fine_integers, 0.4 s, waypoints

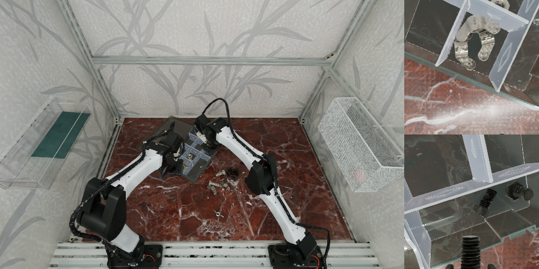R 447 0 86, 31 -5 -95, 65 -72 25, 23. L 310 175 109, 25 -9 -96, -13 -99 6, 40. Camera -117 51 886, 63 0 -77, 0 -100 0
44665,27,8564,27398,10900,4015,2329,31004,17530,10852,30363,-1933,3954,4013

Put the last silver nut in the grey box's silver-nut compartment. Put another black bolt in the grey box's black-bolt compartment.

45376,197,9891,27556,10722,4684,1173,31210,17641,10740,30358,-1879,4040,4102
